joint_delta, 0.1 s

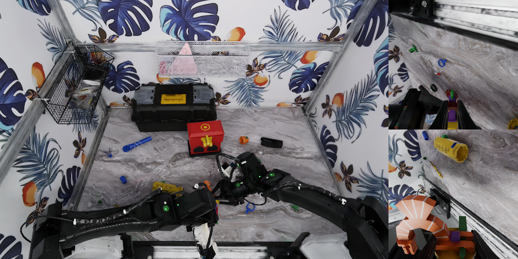R joints 40 77 44 -21 -43 52, 168 -13 145, -11 80 -60, -2 -60 -80, 40. L joints -73 68 49 -33 1 98, 96 -5 163, 17 -58 -79, -10 79 -60, 13. Camera -122 54 900, 63 1 -78, 1 -100 0

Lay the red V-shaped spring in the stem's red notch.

R500500500500500500460 L507506492522513508487
